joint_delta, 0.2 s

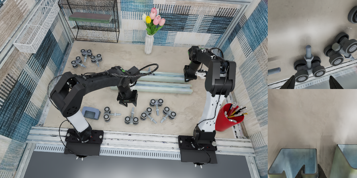R joints 2 123 92 -59 0 92, 405 -291 30, -1 0 -100, -100 1 1, 17. L joints -45 92 63 -58 19 -40, 168 63 93, -21 -27 -94, -5 -96 29, 50. Camera -191 41 877, 51 1 -86, 6 -100 2

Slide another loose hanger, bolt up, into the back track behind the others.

R499506497506498500489 L500500492471507504501
